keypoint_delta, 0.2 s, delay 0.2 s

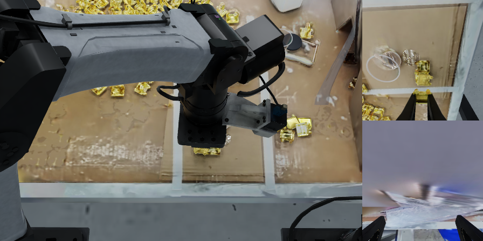R 530 480 216, 3 56 83, 100 -4 -1, 94. L 26 667 292, -1 100 0, -8 0 -100, 17. Camera 721, -1 90 43, 100 1 0

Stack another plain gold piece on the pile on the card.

R500500500495500500504499500 L502507500501500508500500494
